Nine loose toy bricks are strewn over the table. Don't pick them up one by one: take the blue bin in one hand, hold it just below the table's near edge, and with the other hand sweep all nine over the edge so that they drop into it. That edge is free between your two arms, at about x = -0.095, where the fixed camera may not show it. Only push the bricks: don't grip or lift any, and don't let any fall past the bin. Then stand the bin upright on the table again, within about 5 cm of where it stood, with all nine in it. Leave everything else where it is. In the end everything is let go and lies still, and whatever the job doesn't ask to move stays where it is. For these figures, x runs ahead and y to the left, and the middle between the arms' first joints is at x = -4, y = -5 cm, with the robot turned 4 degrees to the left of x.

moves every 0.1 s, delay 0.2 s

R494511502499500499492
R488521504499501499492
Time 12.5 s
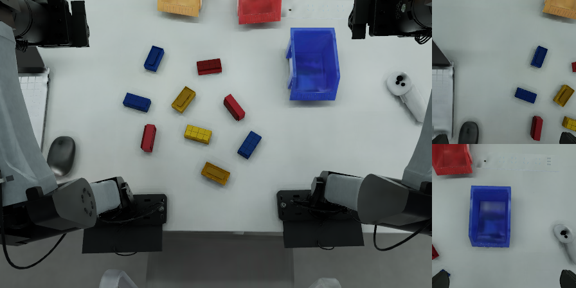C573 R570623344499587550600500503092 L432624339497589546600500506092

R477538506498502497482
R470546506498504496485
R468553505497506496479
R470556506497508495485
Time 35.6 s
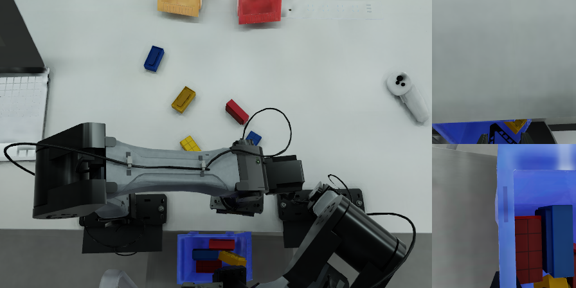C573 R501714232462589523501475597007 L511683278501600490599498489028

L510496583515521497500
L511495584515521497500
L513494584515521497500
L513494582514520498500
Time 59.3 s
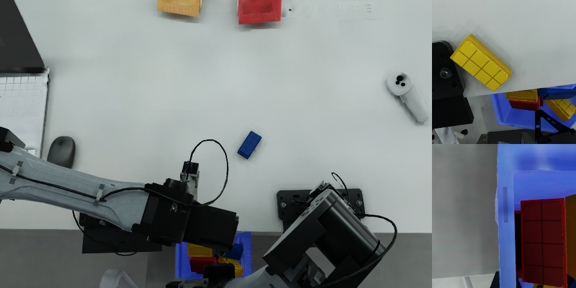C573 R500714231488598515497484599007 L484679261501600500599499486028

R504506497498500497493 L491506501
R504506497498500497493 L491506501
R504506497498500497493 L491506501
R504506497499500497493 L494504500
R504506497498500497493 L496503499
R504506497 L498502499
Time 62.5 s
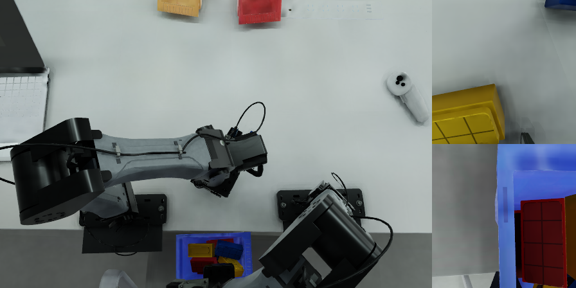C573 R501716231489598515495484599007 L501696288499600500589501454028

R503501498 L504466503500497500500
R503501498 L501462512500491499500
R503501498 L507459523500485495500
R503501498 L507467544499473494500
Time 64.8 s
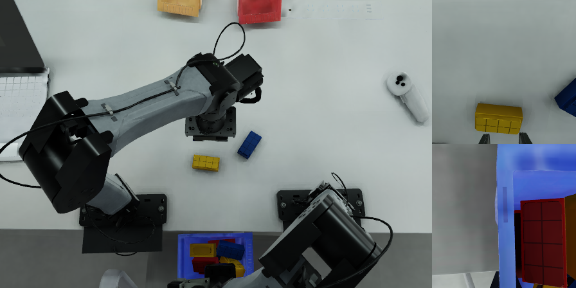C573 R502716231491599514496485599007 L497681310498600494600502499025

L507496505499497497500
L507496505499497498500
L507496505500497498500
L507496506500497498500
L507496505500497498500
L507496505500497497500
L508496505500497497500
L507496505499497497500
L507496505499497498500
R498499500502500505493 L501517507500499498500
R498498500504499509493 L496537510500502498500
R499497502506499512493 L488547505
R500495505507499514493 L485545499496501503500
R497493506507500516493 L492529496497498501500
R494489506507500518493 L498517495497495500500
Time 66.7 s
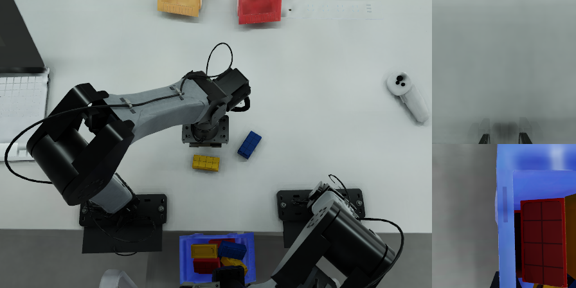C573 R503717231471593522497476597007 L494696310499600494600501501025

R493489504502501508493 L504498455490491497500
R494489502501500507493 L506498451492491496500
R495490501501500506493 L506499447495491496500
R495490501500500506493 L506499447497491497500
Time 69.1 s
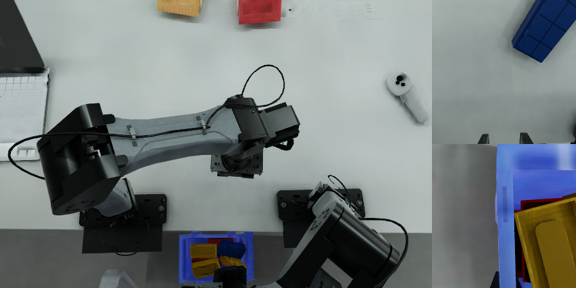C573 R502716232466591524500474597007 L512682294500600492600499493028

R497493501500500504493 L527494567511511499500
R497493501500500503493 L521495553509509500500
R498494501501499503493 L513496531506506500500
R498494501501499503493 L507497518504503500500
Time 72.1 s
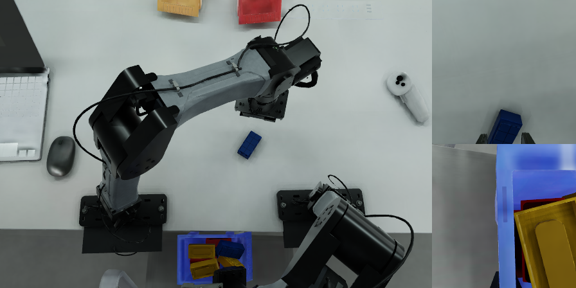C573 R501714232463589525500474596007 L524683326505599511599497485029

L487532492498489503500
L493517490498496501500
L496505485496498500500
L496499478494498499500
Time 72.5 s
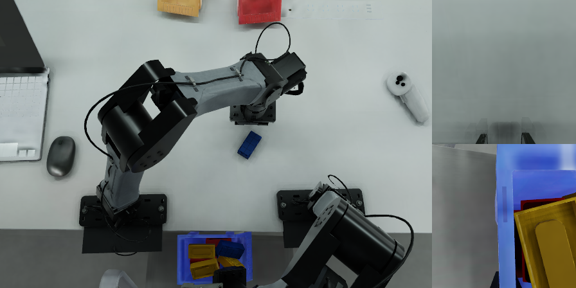C573 R501714232463589525500474596007 L520695327500600510600500498029

L496499469492498500500
L497499462490499500500
L498497454488507499500
L497494450487513498500
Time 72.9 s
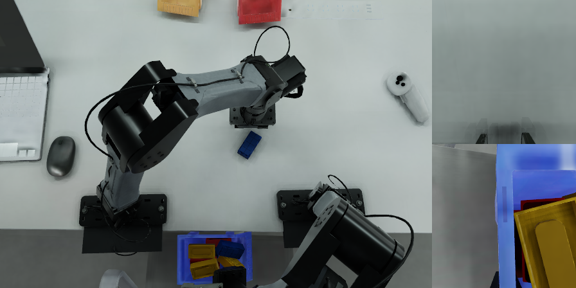C573 R501714232463589525500474596007 L520696322499600505600501499029

L491493453488523498500
L487492458489532498500
L482494462490537500500
L481496464491540500500
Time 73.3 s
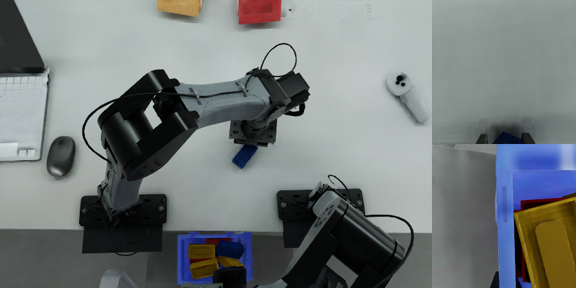C573 R501714232463589525500474596007 L519696311498600495599502485029

L482497465492539500500
L482496466493538500500
L480497465495520498500
L477498464497502497500
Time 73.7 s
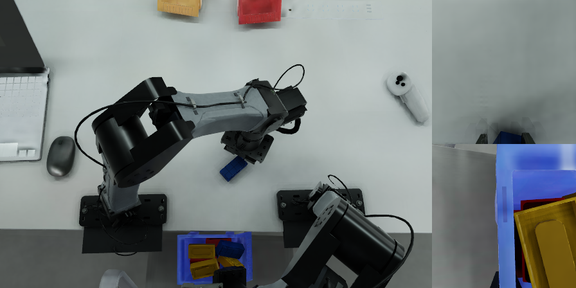C573 R501714232463589525500474596007 L514696301490599489584502446029

L472498465497486497500
L471498466497477497500
L474499473497473500500
L479501479497472502500
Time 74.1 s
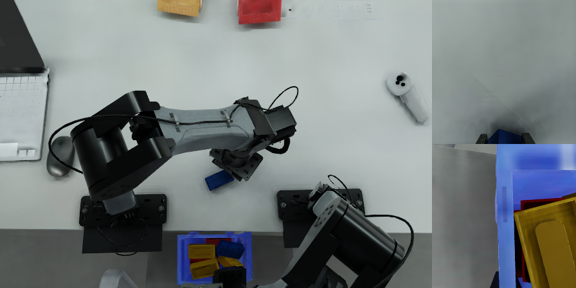C573 R501714232463589525500474596007 L506696292492599488585500447029

L485502482497471502500
L487501482497470501500
L491499485498478499500
L494498488498486499500
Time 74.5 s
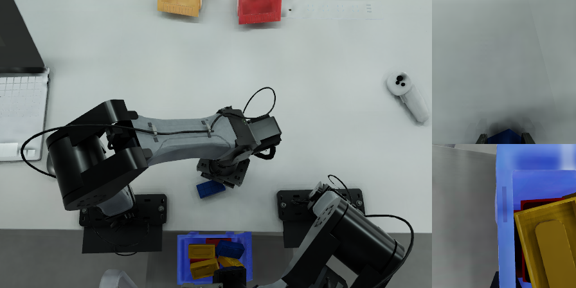C573 R501714232463589525500474596007 L502697288493599485595502469029

L495499490498493499500
L495500490498496499500
L495500490498498499500
L495500490498498499500
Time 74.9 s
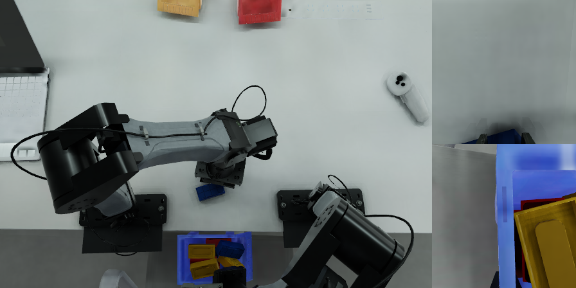C573 R501714232463589525500474596007 L501696287495599485598503482029

L495500491498499499500
L495500491
L495500491
L495500491
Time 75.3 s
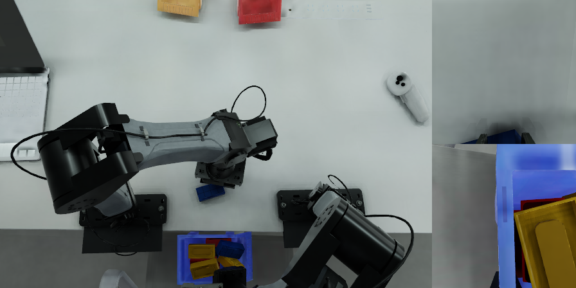C573 R501714232463589525500474596007 L501696287495599485598503483029

L495500491
L495500491
L496499493
L498499496
L499500498
L499500498
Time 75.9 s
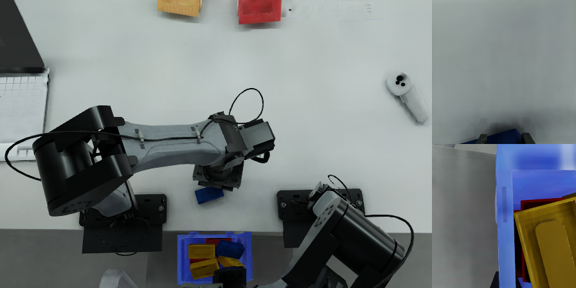C573 R501714232463589525500474596007 L500696285496599484599502483029

L499500498
L499500498
L499500499
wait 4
L496500489
L493500478499500501500
L494500472499503501500
L497500472499504501500
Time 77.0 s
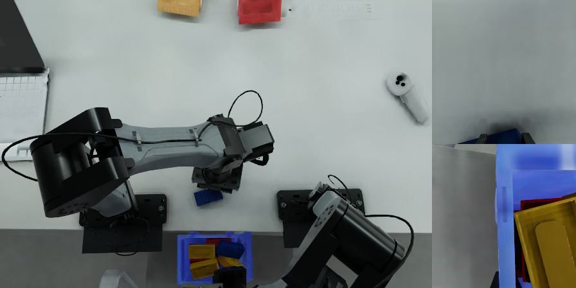C573 R501714232463589525500474596007 L499696282495599483598502482029

L499500472500506501500
L500500472500507500500
L502500471499507500500
L502501470498505500500
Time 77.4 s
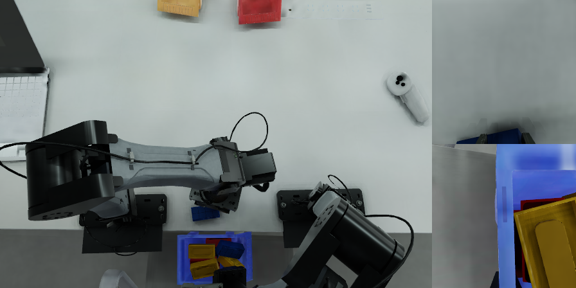C573 R501714232463589525500474596007 L499696271493598484596502473029

L502501470497502501500
L502501470497500502500
L501501471496498503500
L503501471496496503500
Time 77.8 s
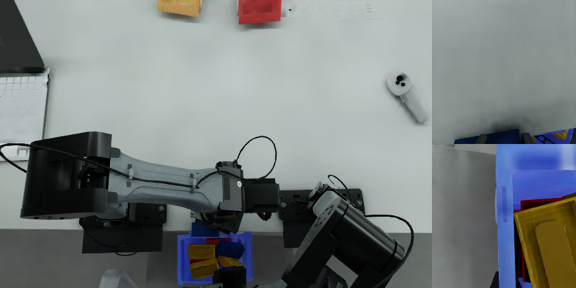C573 R501714232463589525500474596007 L500696261493598482594501466029

L503498473496496502500
L504494474496497502500
L503486488498499501500
L503478501499501499500
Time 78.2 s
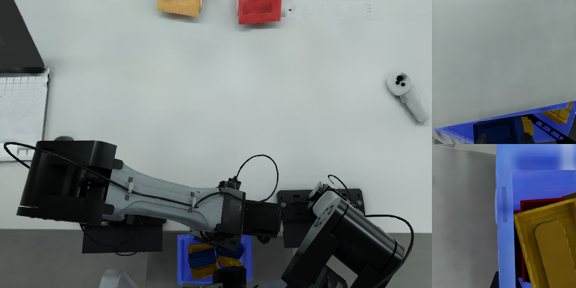C573 R501714232463589525500474596007 L499696253491597479594501466029

L504464516500495498500
L507452526501488495500
L507451538502477494500
L504455545503468494500
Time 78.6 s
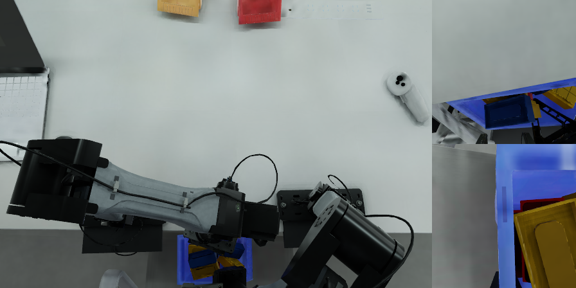C573 R501714232463589525500474596007 L495687255488597477596505472029

L502464542504468496500
L502471536504473496500
L505482523503483497500
L506489514503491498500
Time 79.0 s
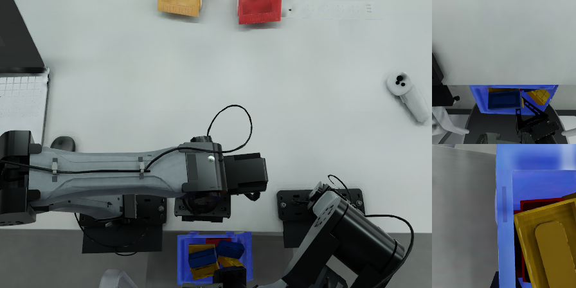C573 R501714232463589525500474596007 L493674268499597477600502505029

L506493508503497499500
L506494507502498499500
L506494507
L506494506
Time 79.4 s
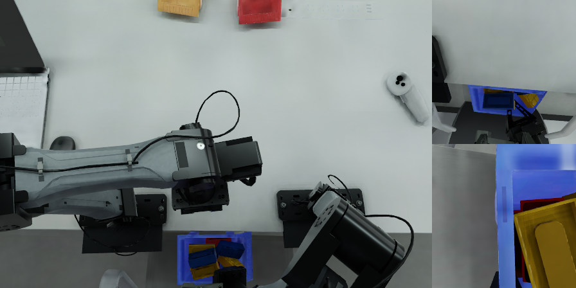C573 R501714232463589525500474596007 L493673270501597477599501511029

L506494506
L506494506
L506494506
L506494506
L506494506
L505496505
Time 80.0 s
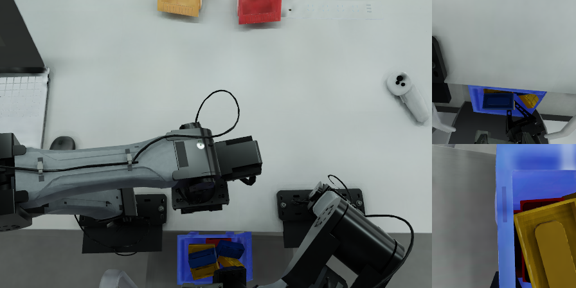C573 R501714232463589525500474596007 L493673270502597477599501511029

L502499503
hold
hold
hold
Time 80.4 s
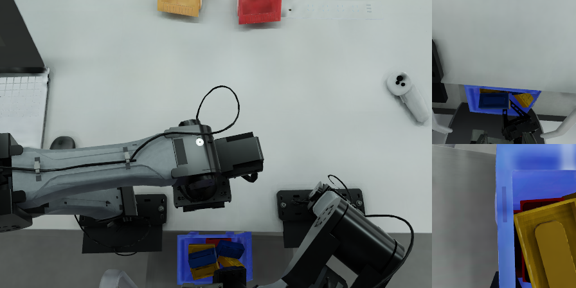C573 R501714232463589525500474596007 L494672271503598479599499512029

R500495494498501501493 L492496509503501501500
R499490487497501501493 L483492517504501501500
R498485480495501502493 L471484531508504499500
R494480475493501503493 L463477541511507497500
R491468475492502502493 L458473548513510496500
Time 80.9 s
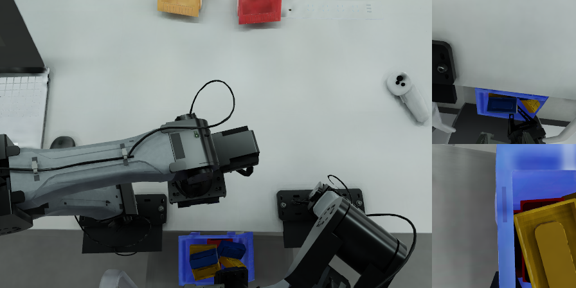C573 R502713231463590525499473596007 L488670275499598480599504516029

R490457477491502500493 L456473551514513497500
R488445479489503498493 L453474551515515498500
R487438480487503497493 L451474551515517499500
R487435482486502497493 L449474550515519501500
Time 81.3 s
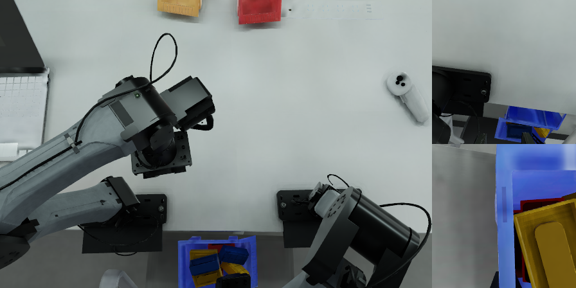C573 R503702228465591524498474597007 L472660291501600492598500519029

R487435485487502496493 L449474549514521502500
R489442495488503495493 L450474547513522503500
R489449502488503496493 L452475545512522504500
R491464522490508498493 L463481536509520503500
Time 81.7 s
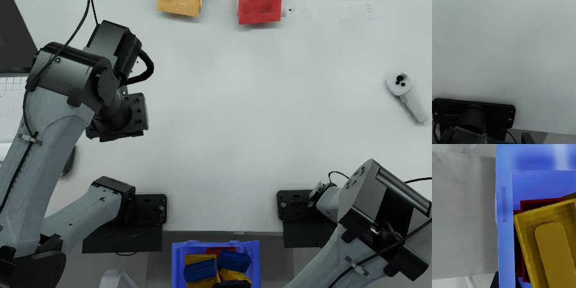C573 R501681226471594518500482598007 L453651307501600508599498516029

R492474536492511499493 L473485529507518502500
R495484552495514500493 L487492517504515501500
R499493563497515499493 L497496510503512500500
R505500569498515498493 L503499505502508499500
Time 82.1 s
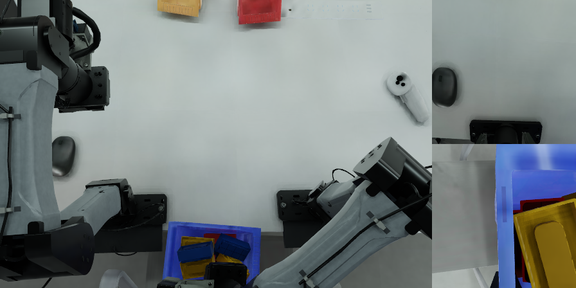C573 R498670238473595515513489598007 L441646317498599514600501505029

R507501570498514497493 L504499505502505498500
R512501568498515497493 L504499505502504498500
R514501567498516498493 L504499504502503498500
R518503566497524498493 L503499504502503498500
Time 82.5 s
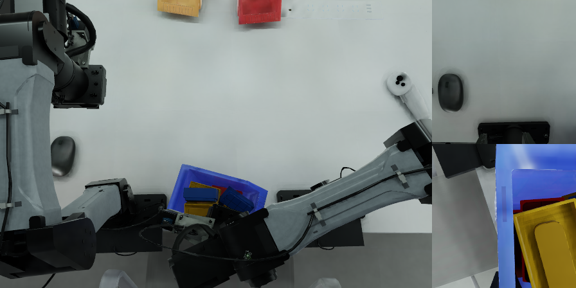C573 R499669264477595521535488593007 L441646317498599514600502500029

R521503565497531498493 L503499505502502498500
R525504563497536499493 L503499505502502498500
R528504563497539500493 L504499504502502498500
R531504563498542501493 L504499504502502498500
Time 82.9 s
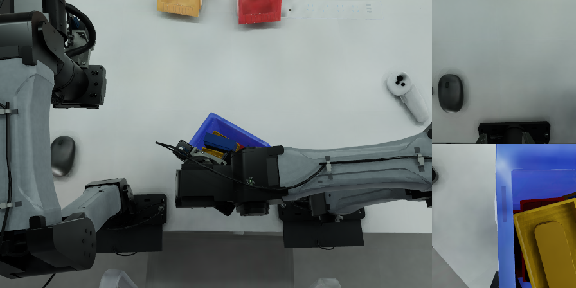C573 R504669288486595527564488576007 L441646317498599514600502499029

R532504563498544501493 L504499504502502498500
R534505563499543501493 L504499504502502498500
R534505564499541500493 L504499504502502498500
R534504565502530501493 L503499503502502498500
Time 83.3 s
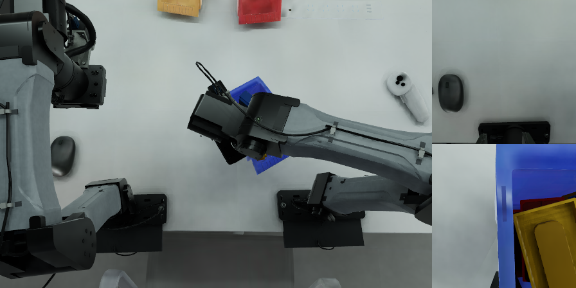C573 R516670310500596530592488538007 L441646317499599515600502499029

R533502567504520502493 L502499502
R534499567506509502493
R536499567506502500493
R538500566507498500493
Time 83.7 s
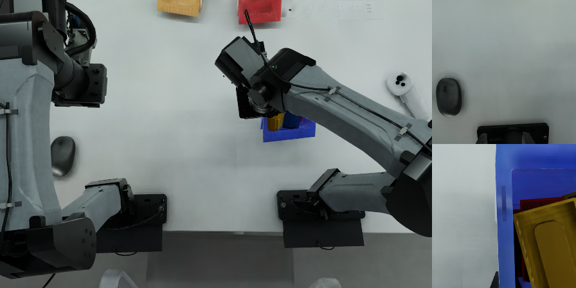C573 R528673331508595531599489506007 L441646318500599516600500498029

R539501565506496500493
R535510551503496500493
R529519539501497500493
R516530524
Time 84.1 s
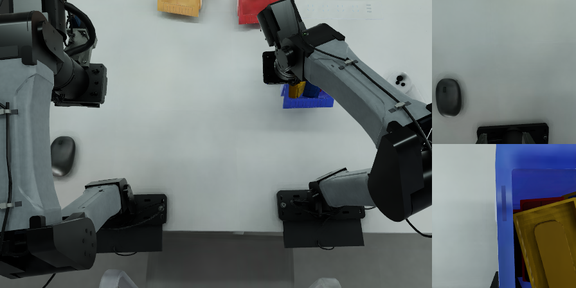C573 R543675351512591539599487500007 L441646318501599516600500498029

R509541513498499502493
R503544502496500502493
R500539498496501503493
R499527500498501503493
